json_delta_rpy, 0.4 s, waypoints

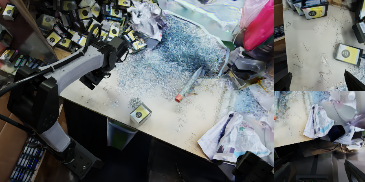R 272 -274 301, 45 2 -89, 1 -100 -2, 92. L 298 333 104, -6 50 -86, 100 8 -2, 91. Camera 89 -42 800, 34 24 -91, 58 -81 0

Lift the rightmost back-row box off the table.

{"right": {"position": {"x": 0.0, "y": 0.1, "z": 0.3}, "rotation": {"roll": 0.1, "pitch": -0.1, "yaw": 0.0}}, "left": {"position": {"x": -15.1, "y": 137.7, "z": -37.2}, "rotation": {"roll": 27.2, "pitch": 2.1, "yaw": 9.8}, "grip": 1.00}}
